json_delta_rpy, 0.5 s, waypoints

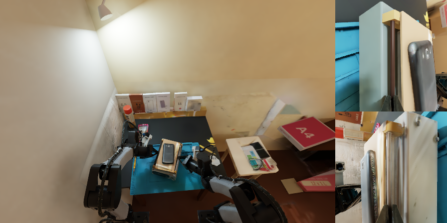R 288 -49 98, 62 66 -41, -13 -43 -89, 7. L 326 91 104, 25 -72 -64, -18 -69 70, 5. Camera -83 23 899, 69 -1 -73, -2 -100 -1

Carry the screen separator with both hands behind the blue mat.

{"right": {"position": {"x": 4.0, "y": 0.7, "z": 8.1}, "rotation": {"roll": 0.2, "pitch": -2.2, "yaw": -0.2}, "grip": 0.00}, "left": {"position": {"x": 4.9, "y": -2.9, "z": 7.3}, "rotation": {"roll": -0.6, "pitch": -2.4, "yaw": -0.8}, "grip": 0.00}}
